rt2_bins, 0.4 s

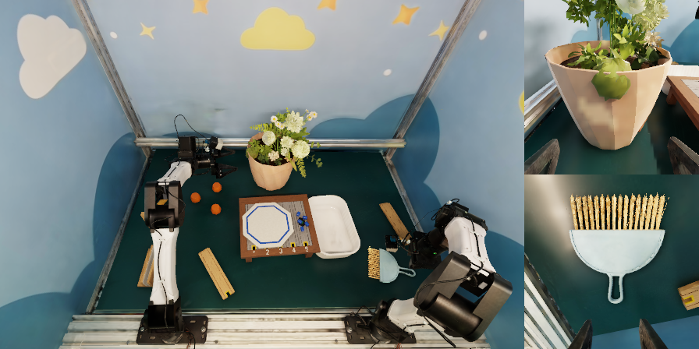R 182 -439 100, 0 3 -100, 96 -27 -1, 42. L 572 162 141, 16 -98 -9, -99 -16 2, 92. Camera -125 58 890, 64 -1 -77, 0 -100 2

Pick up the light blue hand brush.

0 129 127 118 128 128 128 136 128 128 128 128 128 128 0
